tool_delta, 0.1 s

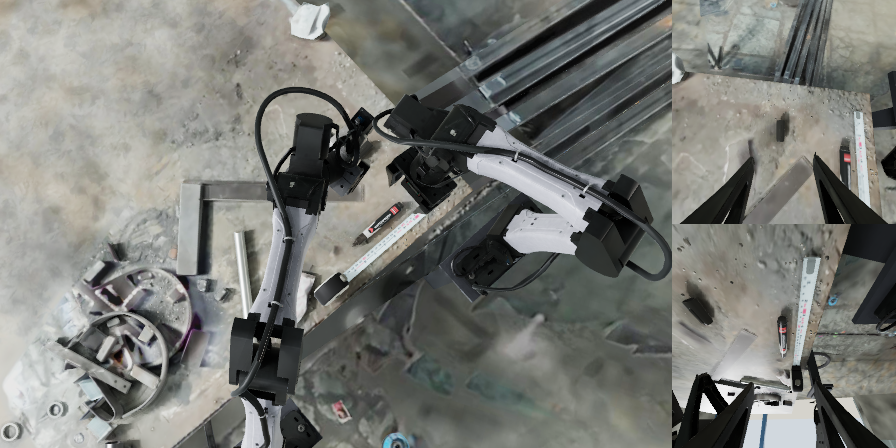R 129 1088 240, -25 94 -23, 65 -2 -76, 59. L 34 1103 322, 46 76 46, 74 -4 -67, 59. Camera 1210, 0 99 17, 100 0 0

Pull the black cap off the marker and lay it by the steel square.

R500494489502499498501 L506499481501502502501
